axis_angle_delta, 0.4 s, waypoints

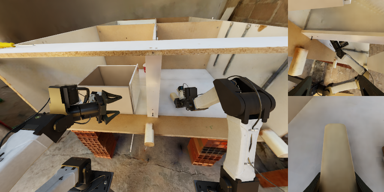R 511 -186 33, 77 20 -60, 26 -97 1, 47. L 223 155 261, 60 -73 -31, 19 -25 95, 80. Camera -84 2 565, 77 9 -63, 9 -100 -4

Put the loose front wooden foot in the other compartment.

right position: 0.9 0.4 -1.1; rotation: 0.48 -0.66 0.58 1.7; gripper: 0.9
left position: 0.0 0.0 0.0; rotation: -0.25 -0.96 -0.10 0.1; gripper: 8.0
